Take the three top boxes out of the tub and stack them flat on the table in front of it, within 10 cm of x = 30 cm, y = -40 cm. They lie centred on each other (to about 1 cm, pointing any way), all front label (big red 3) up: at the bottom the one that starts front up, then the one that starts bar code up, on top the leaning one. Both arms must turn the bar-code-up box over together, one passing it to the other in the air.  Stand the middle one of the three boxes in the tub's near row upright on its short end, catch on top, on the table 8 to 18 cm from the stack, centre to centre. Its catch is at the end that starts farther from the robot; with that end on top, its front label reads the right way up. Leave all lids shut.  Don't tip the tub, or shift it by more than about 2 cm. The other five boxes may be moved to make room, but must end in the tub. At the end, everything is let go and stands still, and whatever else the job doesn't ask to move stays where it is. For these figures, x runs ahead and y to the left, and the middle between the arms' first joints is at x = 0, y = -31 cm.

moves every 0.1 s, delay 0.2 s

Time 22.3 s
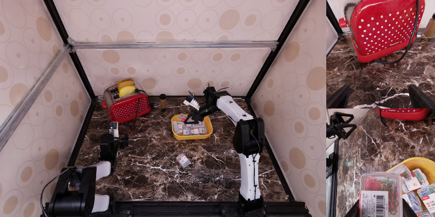C550 R532690385420559493530550581049 L436700374499538592600503500089

R491472490490508515490 L536484489505518492500
R491470490489509516490 L539484487505519491500
R492474491491508513490 L533488488504516492500
R491470491491508514490 L534484489505518492500
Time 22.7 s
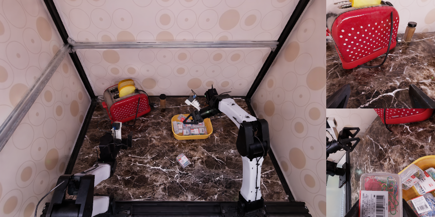C550 R530686380414550493531564570049 L445695372517533593599496484089

R490469491490509516490 L537480488506519491500
R491474491491506514490 L532481490506516492500
R490471491491507515490 L535477488508518492500
R489469492490508516490 L537476488509519491500
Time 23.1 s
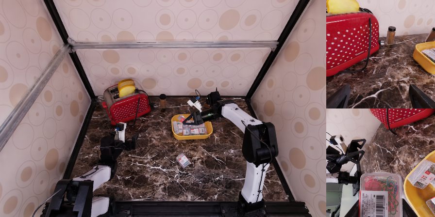C550 R529682376409541496532576556049 L455691370534528590594490468089

R491474491492506513490 L531480489507516492500
R489469493493506514490 L534477488508518491500
R487467492492507516490 L536475487509519491500
R488473490493505513490 L531479489508517492500
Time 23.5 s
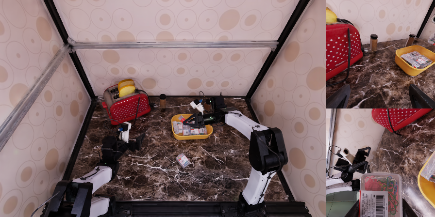C550 R528679372406533500530586542048 L464686368548520585588487454089

R488468491493506514490 L533477489508518492500
R488464492494507515490 L535473488509519491500
R490470492496505513490 L530475490508516492500
R489467492495506514490 L532470490510517491500
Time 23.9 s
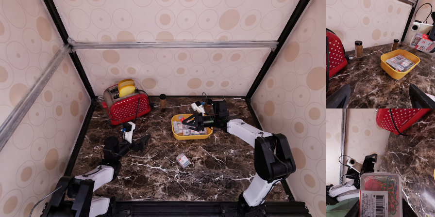C550 R526675368403522506523594525048 L474681365564511576577483438089

R489465493494508514490 L534466490511518490500
R491471492496507512490 L529470492510516492500
R491467492496509513490 L531468490510517491500
R492466494495511513490 L531467489511518491500
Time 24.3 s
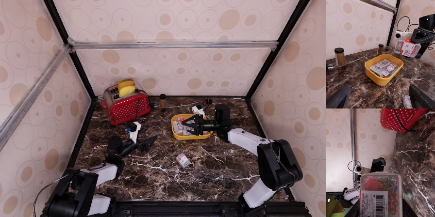C550 R524671364401513510514599509048 L484676362576502565564481426089

R493470494496510512490 L529471490509516492500
R493469496497509511490 L526473490509515492500
R495471498498509511490 L522475490508513493500
R496475497498509510490 L521477491508512493500
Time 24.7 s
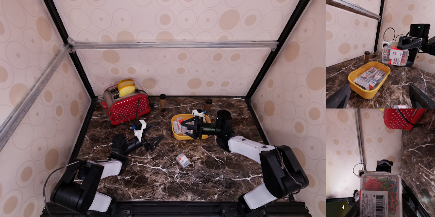C550 R522667360402506516506600496048 L494670360585492552550482415089

R496477497500508509490 L518480492507511494500
R497478498502507508490 L514483493506508495500
R497478499503507507490 L511485494505507496500
R498480499503506506490 L510486495504506497500
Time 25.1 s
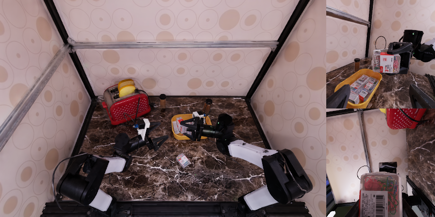C550 R520664358402502522499599487048 L500665358589485542540485410089

R498480499504506506490 L510488496504506497500
R498481499504505506490 L510490497503506497500
R498482499504505506490 L510492497503506497500
R498483499504505505490 L508492497502505498500
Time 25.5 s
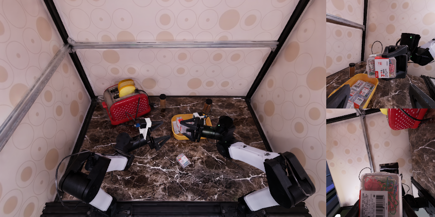C550 R520662357403500525496598483048 L502662357591481537535487407089

R499483499506504504490 L506493497502504498500
R499484500507503504490 L504494498502502499500
R499485501507503503490 L503495499
R499487501507502503490 L503496500
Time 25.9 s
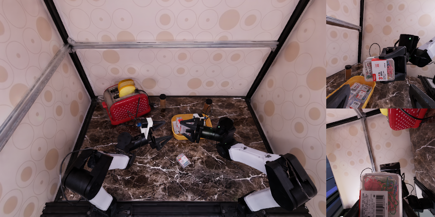C550 R520661356404499527494598480048 L504662356592479533531487406089

R499487501507502503490 L502496500
R499488500507502503490 L502496500
R500490500505502502490 L502497500
R500494500503501501490
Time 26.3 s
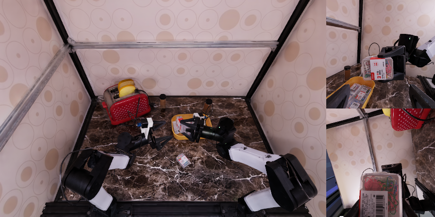C550 R519660357404497529492598483048 L505661356592479532530488405089

R500497500
hold
hold
hold
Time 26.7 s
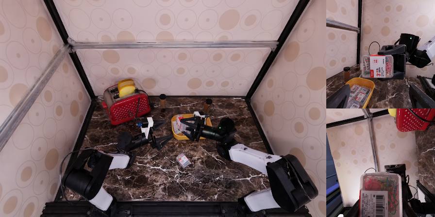C550 R519657356405494530490599486048 L505660356592478531529488405089

L509500505499501499500
L517499509
L524498513498502499500
L522497514
L515500513496498499500
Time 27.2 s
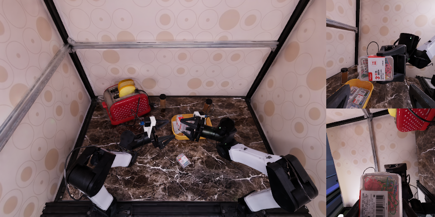C550 R519657356405494530490599486048 L509660356593478528526489404089

L512502512496497500500
L511503511496497501500
L511502511496497501500
L509502509497497501500
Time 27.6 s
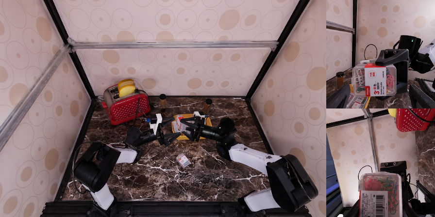C550 R519657356405495530490599486048 L515658359594476526524488404089

L507504509497497501500
L507504509497497501500
L507504509498497501500
L508503508498497501500
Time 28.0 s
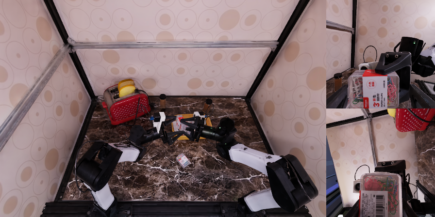C550 R519658356405495530490599486048 L519657360594477526524487404089

L506503508498496501500
L503504507499496501500
L500504507499496501500
L499504506499497502500
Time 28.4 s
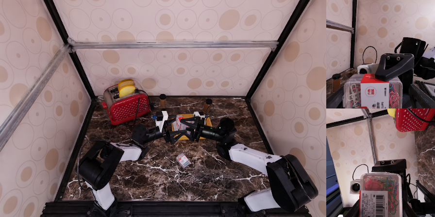C550 R519658356405495530491599486048 L521657361594477526524486404089

L499504506499497501500
L499504505499497501500
L499502505
L499502503
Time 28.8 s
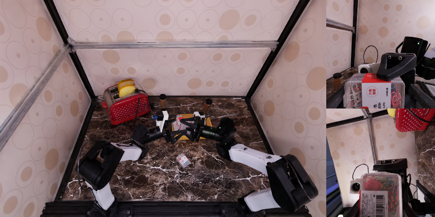C550 R519658356405495530491599486048 L521657361593477528525485404089

L499502502
hold
hold
hold
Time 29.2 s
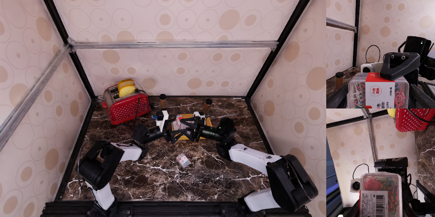C550 R519658356405495530491599486048 L521658362593478530527485405089

L500500500500501500468
L500500500500501500468
L501500499500501500484
L501500498500501500490
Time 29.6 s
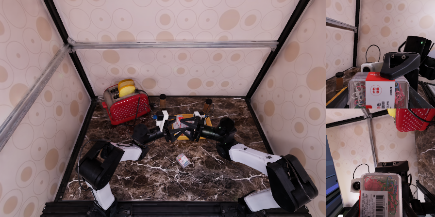C550 R519658356405495530490599486048 L521658362593478530527485405071

L501500498500501500490
L500500499500501500490
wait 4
R500500500500500500534
R500500500500500500534
R500500500500500500521
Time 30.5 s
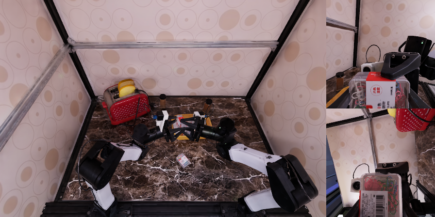C550 R519658356405495530490599486054 L521658362593478530527485405068

L500497500
L500496500
L499496500
R515503496 L499496500
R529504491 L499497500
R527504490 L500497499
R531508495506498498500 L500500498500499502490
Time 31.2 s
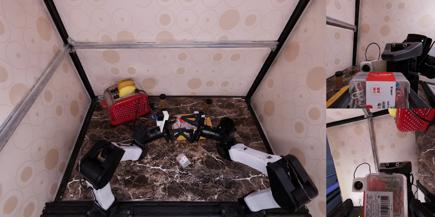C550 R519657356405495529490599487081 L521659362593478529526485405068

R530514498511494496500 L499502496499499504490
R526522503515491493500 L498507492498498508490
R518527507518490491500 L497511489497498511490
R507525507520487490500 L497519485496497515490
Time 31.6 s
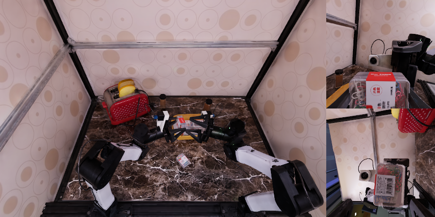C550 R530658356404494528492600494081 L521660362594481530527484405068

R505519510524487490500 L498529484493497519490
R506517512525488491500 L498536485492496521490
R507522513524489490500 L497539486491495522490
R507526512521489490500 L495541486491495523490
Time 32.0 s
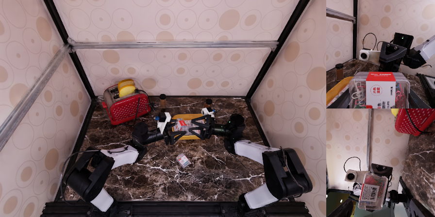C550 R533664360401498516500599514081 L521660358595492531529484406068

R507528512520489490500 L494543485491495524490
R508530512519489490500 L494542484491495524490
R508534510518489490500 L494540484491495524490
R509536507516489490500 L493537485492496523490
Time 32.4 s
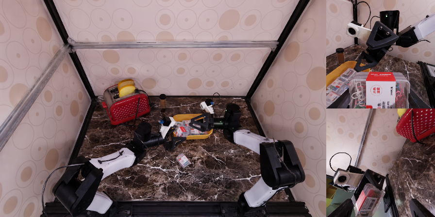C550 R534667365400503507506592539081 L521666354594510533534483408068

R510538503515489490500 L493532486493496522490
R511537502515489490500 L493528487495496521490
R512535501516488490500 L493526486495496521490
R512534500516489489500 L492525486495496521490
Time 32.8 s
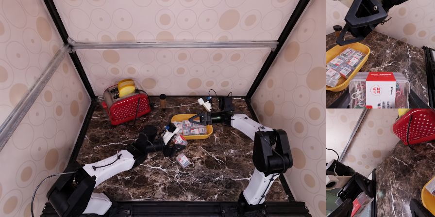C550 R534673374401513499510577563081 L520678348587535534542482411068

R512531498515489489500 L491524486495496521490
R512529497514489490500 L491524486495496521490
R511526501514490490500 L491524486495496521490
R512527503514490490500 L491525488495496521490
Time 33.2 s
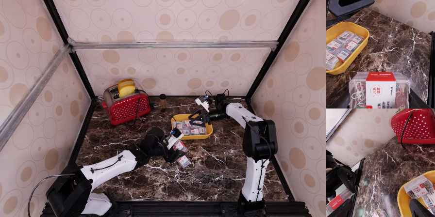C550 R536681379403524493508557582081 L520685343578554532547484413068

R512527504513491490500 L492527489494496522490
R512527506513491490500 L493531492493496522490
R512528506513491489500 L493533494492496523490
R512528507513491489500 L494533497492495523490
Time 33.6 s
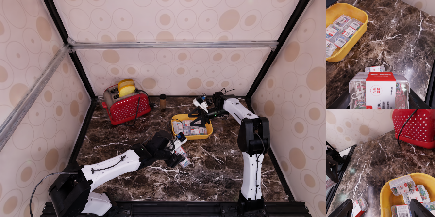C550 R537686384407535490503535594081 L520690339566568531551489415068

R512529507513491489500 L496532499492495522490
R510530507512491489500 L497531501493496522490
R508531506511491490500 L497530502493496521490
R506526502506494492500 L494523501494496517490
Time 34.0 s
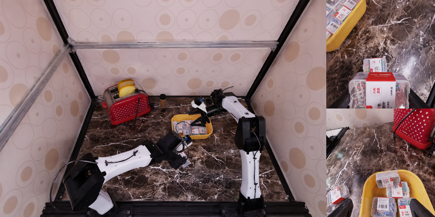C550 R539692389412547491496512599081 L521698339551582526555493417068

R502524498501496495500 L492518499496497513490
R498521495498498496500 L491514498497498510490
R495521493496499497500 L493512498497498509490
R493522491494499498500 L495511499497498508490
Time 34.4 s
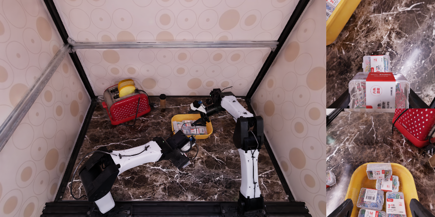C550 R540696393416554494491497600081 L522703340539589523557496418068

R494522490492500498500 L495511498497499508490
R495519491492500498500 L495511498498499507490
R496520490491501498500 L495511498498499507490
R496520489490501498500 L495511498498499507490
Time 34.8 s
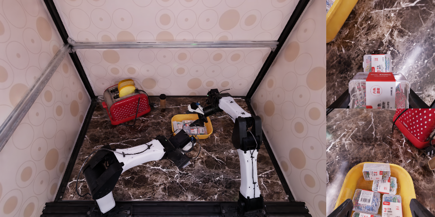C550 R538699394417556495488492599081 L522705340535591522558497419068

R498520488489501499500 L495510498498499506490
R500517489489501499500 L494508498499499505490
R502516488488502499500 L494508497499499505490
R502516488488502499500 L494507497499500504490
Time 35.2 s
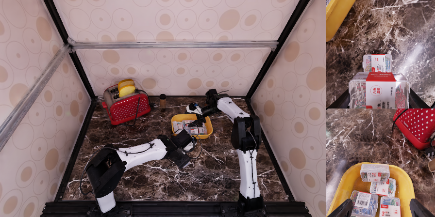C550 R536700395417556495487489599081 L523706341533592521559498419068

R502516487488502499500 L494507497499500504490
R502516487487502499500 L495507498499500504490
R502513489489502499500 L496506498499500503490
R501509492491501499500 L497504498
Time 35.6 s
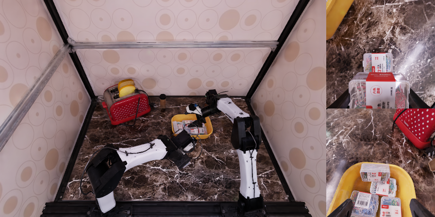C550 R536701394418556495488491599081 L522706340531593521559498419068

R501504494495501500500
R501500497
R500498499
R500496501
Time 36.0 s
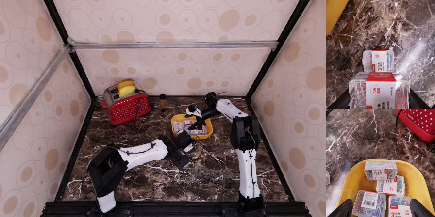C550 R536705392418557491489500599081 L521708340529593520559499419068

R500496501
R500496501
R500496501
R500496501
R500496501
R500496501
R500496501
R490502500501499501500 L505504506
R481508500501498501500 L510508512
R473514499 L515514517
R469518498500497501500 L517516519
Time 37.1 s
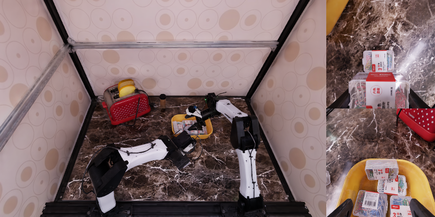C550 R536706391418557491489500599081 L521708340529594520559499419068

R476518499 L514511516
R481518502 L510509513
R485521502 L507508511502500497490
R486523501 L506509509
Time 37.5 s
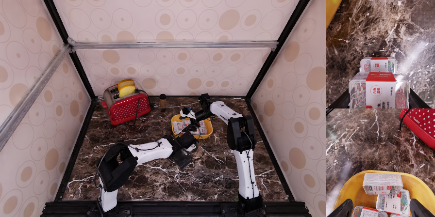C550 R528707390418556489485497599081 L524713342527594519559499419068

R486523499497500499500 L504511507
R487521499497500499500 L501514505
R489520499497500499500 L499516504
R490520499497501499500 L498516504
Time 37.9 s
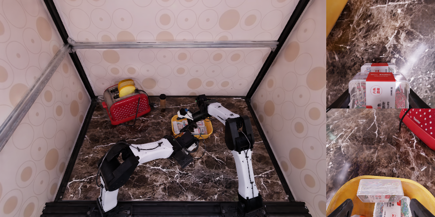C550 R524709391417555490486497599081 L527714344530593521559499419068

R491520498497501498500 L498516504
R490521498497500498500 L499515504
R492518499 L499513504
R495517500 L498511503
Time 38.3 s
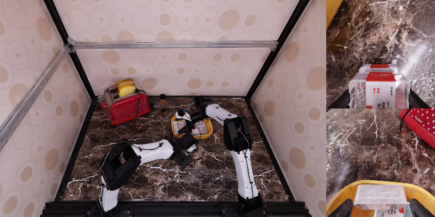C550 R521711390417555489486498599081 L527717344530593521559499419068

R498515501 L498509503
R499514501 L498508503
R499512501 L498507503
R499507501 L498507503
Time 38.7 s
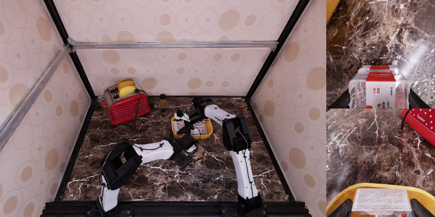C550 R520713390417555488486499599081 L527718344530593521559499419068

R499501502 L498507502
R499498502 L498505501
R500498502 L499502500
R500498501
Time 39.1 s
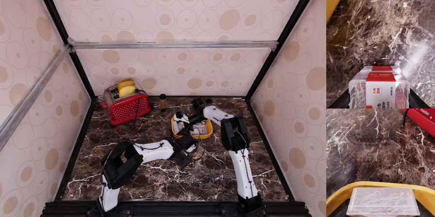C550 R520716389418556487486501599081 L526719345529593521559500420068

hold
hold
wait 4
R500498500501500500476 L500499500500500500521
R500499500501500500476 L500498500500500500521
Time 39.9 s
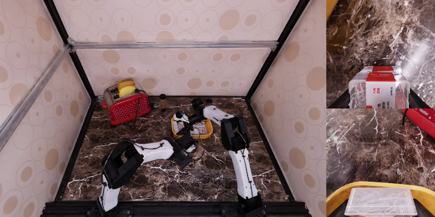C550 R520716390418556488486501599081 L526720345529593521559500419068

R500499500500500500487 L500498500500500500514
R500499500500500500490 L500498500
R504485500500500500490 L491488493500498500500
R507471501500500500490 L481478486501495499500
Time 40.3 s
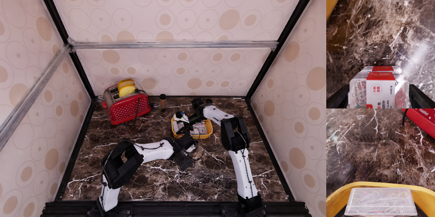C550 R520716390418556488486500599068 L526720345529593521559500419087

R511450501 L464464480501492499500
R516433501 L454453478503489498500
R516434491503498497490 L453458486503488497500
R518443484504497493490 L450472494503488499500
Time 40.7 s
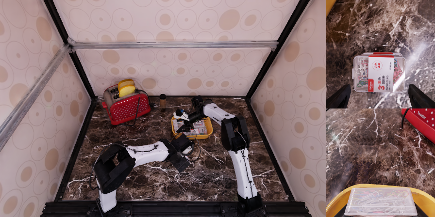C550 R520710390419557487486502599068 L519714341530593522561499421087

R517456476504497490490 L449485500501488501500
R513473480502497491490 L462494500500491503500
R511484479503497490490 L464492501501492502500
R509490477504496488490 L463490502501493501500
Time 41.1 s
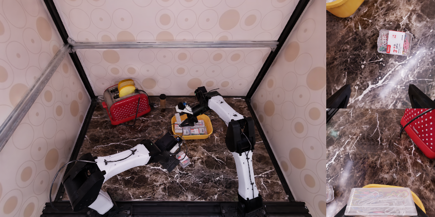C550 R524694388422562489484498599068 L505704338531591527569498428087

R506491473505494486490 L454489502502492501500
R504490477505495489490 L465490500502495501500
R505492478505495489490 L467490499501496501500
R508496477505495488490 L464491499501496501500
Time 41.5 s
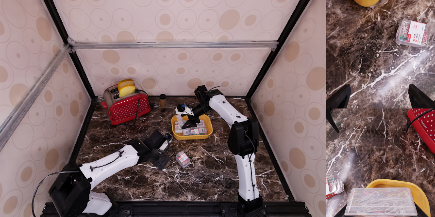C550 R525691383430571489481496598068 L493701340528591531576499435087

R508498474505495486490 L456491500501494501500
R506496479505496489490 L467492497500497500500
R506495479505496488490 L469492496500498500500
R507496479506496487490 L467493496499498500500
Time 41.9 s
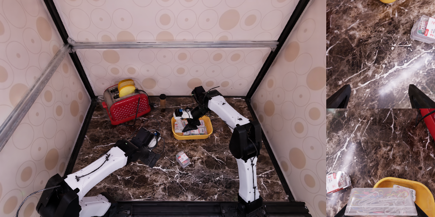C550 R525690376440579489476495597068 L481698342526590536581500441087

R509497475505495485490 L459492497500496500500
R508497479504496489490 L470493496
R508496479504496489490 L472493495500499500500
R509497479505497487490 L469494495499499500500
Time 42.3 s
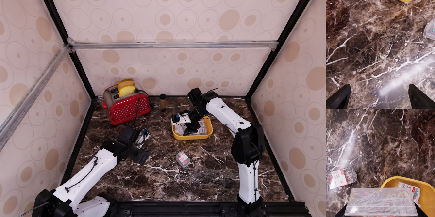C550 R525689371450586491470493595068 L469695343524589539585500447087

R509497475505496485490 L461492496499497499500
R507496479504497488490 L472492495
R509497480504498488490 L475491495500501499500
R511498480504498487490 L473489497501501499500
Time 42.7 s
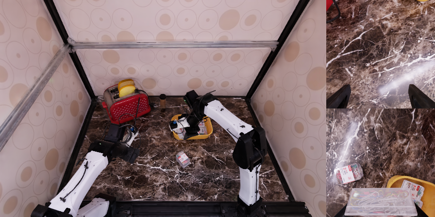C550 R525689365461592494464491593068 L456693343521589541589500454087

R511499476505497485490 L464484500502498498500
R509497480504498488490 L476484501503500498500
R510496476505498485490 L478482501504501498500
R512497473507497482490 L476483501503501498500
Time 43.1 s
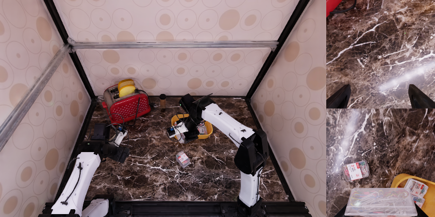C550 R526688360471596496460491591068 L446692343519589541591499459087

R512498476505498484490 L479485501503500498500
R512500476506497482490 L492488501502503499500
R515502478507497480490 L504493500501505499500
R516510479508497477490 L506494500501505498500
